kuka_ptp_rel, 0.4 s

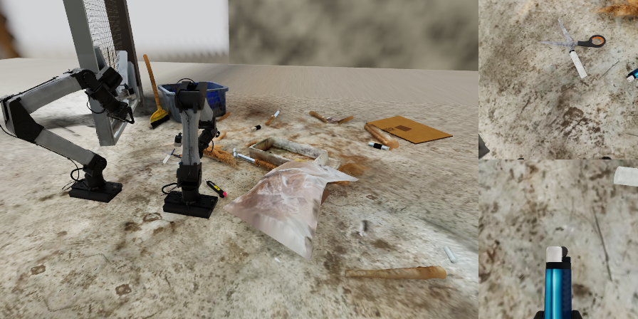R joints 5 107 59 -49 -37 -103, 267 -82 37, -16 59 -79, 96 27 0, 19. L joints -23 49 65 -72 -5 -7, 191 143 256, 54 -14 -83, -26 -97 -1, 51. Camera -707 -560 612, 86 19 -47, 22 -98 0

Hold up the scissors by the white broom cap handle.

R: PTP_REL {A1 -6.27, A2 -2.82, A3 6.40, A4 -9.43, A5 -2.70, A6 -0.48}
R: GRIP(0.0)
L: PTP_REL {A1 -1.39, A2 12.34, A3 0.29, A4 5.98, A5 -0.54, A6 -6.28}
L: GRIP(50.3)
